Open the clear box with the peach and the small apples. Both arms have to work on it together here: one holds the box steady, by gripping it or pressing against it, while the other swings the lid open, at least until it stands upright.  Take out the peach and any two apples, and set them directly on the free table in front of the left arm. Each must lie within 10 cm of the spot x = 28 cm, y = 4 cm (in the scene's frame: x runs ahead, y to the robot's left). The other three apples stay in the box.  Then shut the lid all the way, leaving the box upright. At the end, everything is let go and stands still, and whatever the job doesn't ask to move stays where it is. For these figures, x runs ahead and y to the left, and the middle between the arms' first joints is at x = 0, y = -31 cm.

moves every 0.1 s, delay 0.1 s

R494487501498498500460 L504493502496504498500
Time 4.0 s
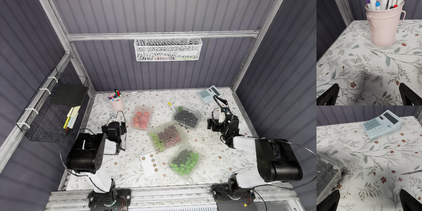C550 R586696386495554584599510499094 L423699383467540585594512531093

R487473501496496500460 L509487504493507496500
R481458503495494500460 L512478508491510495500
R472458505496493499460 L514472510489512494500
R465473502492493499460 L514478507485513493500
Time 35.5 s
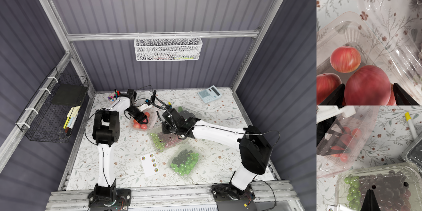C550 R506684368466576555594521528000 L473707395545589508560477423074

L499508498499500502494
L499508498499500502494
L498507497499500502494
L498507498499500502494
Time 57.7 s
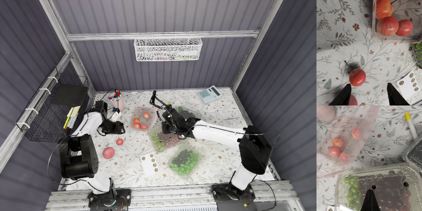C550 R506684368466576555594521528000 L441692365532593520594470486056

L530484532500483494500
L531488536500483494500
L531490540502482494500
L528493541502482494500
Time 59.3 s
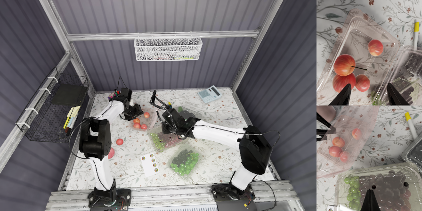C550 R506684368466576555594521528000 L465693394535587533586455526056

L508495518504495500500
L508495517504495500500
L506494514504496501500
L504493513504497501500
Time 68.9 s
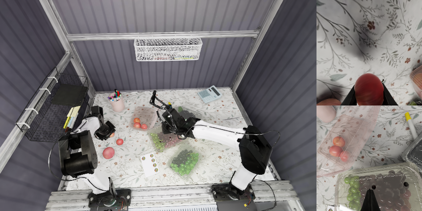C550 R506684368466576555594521528000 L421706365509596526565474571034

L496522505
L498519503
L498515501498500501522
L498512499498500501522
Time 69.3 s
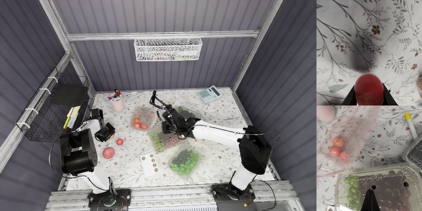C550 R506684368466576555594521528000 L420710367508595529566473570038

L499512498497500501513
L499511497496500500500
L499511497496499500500
L499509497497500500500
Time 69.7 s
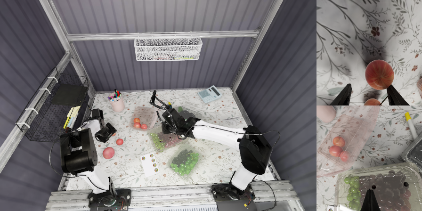C550 R506684368466576555594521528000 L420711367508595529566473570055

L496491494497499501500
L494475490497499501500
L500458496499502500500
L506444506504504499500
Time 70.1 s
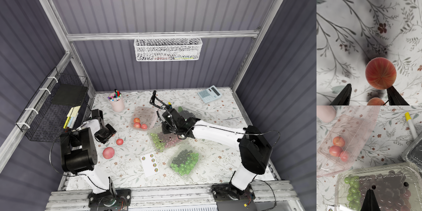C550 R506684368466576555594521528000 L420711365508597525565476572055

L515451516509511496500
L523467516511516492500
L530482516511520489495
L534486520512523488495
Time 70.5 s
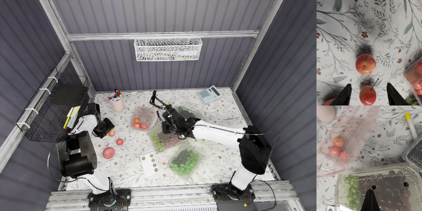C550 R506684368466576555594521528000 L421700369512595530570470565054

L536486525515524488494
L536486530516525487494
L535484532518525487494
L535482534519525487494
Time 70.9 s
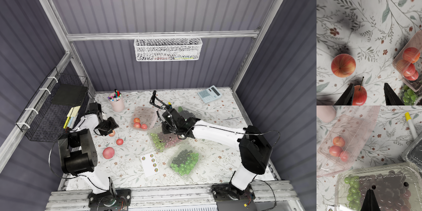C550 R506684368466576555594521528000 L429700374528590534578458547045

L534483532519525487494
L534483531519525487494
L531485529518523487494
L528486526517521488494
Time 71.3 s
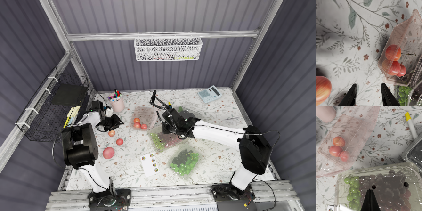C550 R506684368466576555594521528000 L436700382544582537580445524037

L524487523516518489494
L520486518513514491494
L518486516512513492494
L516486515511512493500
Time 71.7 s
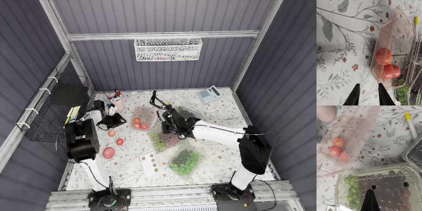C550 R506684368466576555594521528000 L441701386555575537578438508028

L515488515511512493500
L515489514510511493500
L515490513510511493500
L514489512510510493500
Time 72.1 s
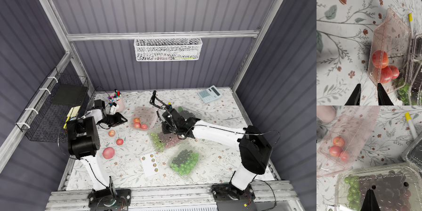C550 R506684368466576555594521528000 L442702389561571536576436498026

L513487510509508494500
L511486509507506494500
L510485508506505495500
L509485507506504495500
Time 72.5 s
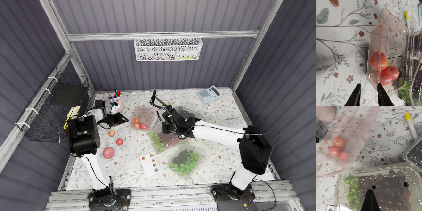C550 R506684368466576555594521528000 L444702390564568535575434492026

L509486506505503496500
L509487505504503496500
L507488505504503497500
L505490504503502498500
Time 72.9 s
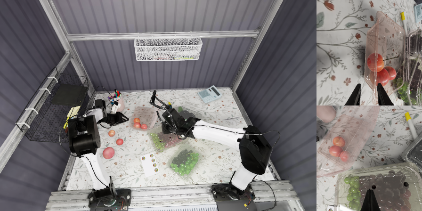C550 R506684368466576555594521528000 L445700391566566536573433489026

L503495501
L501498499
hold
hold
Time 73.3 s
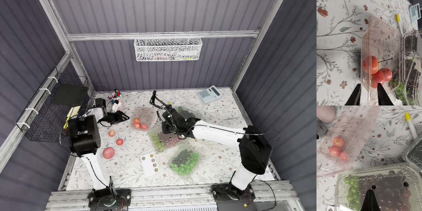C550 R506684368466576555594521528000 L446699392568564536572432487026

hold
R496498505 L508506504500502500500
R492496509 L516513508500504500500
R488494514 L518516509500503500500
R487494515 L515518509
R488495515 L507514507
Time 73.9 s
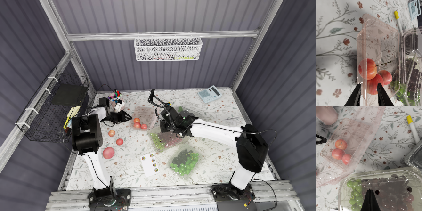C550 R503682371466576556594521528000 L451701394569564534571432483026

R489496514 L503512506
R490496515 L500511504499498500495
R490497514 L500511501498498500495
R481494515 L500510500497498500494
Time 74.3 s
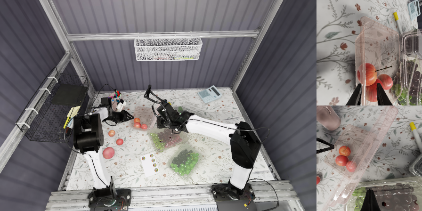C550 R499680375466575556594522528000 L452702396569563535571432482023

R473491516 L499510499497498500494
R464491514 L499510499497498500494
R461494510 L499510499497499500494
R459498505498499497500 L500509498497499501494
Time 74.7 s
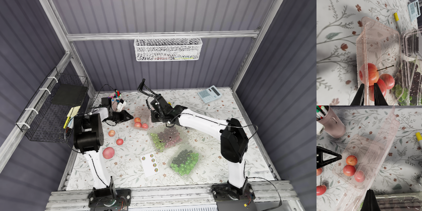C550 R489676382465574557593523528000 L452702396569563535571432483014

R472503501498500497500 L500507498498499501495
R475510503498501497500 L499504499499499501495
R475516505498502497500 L499503499499500501495
R465517509498501498500 L499502499500500501495
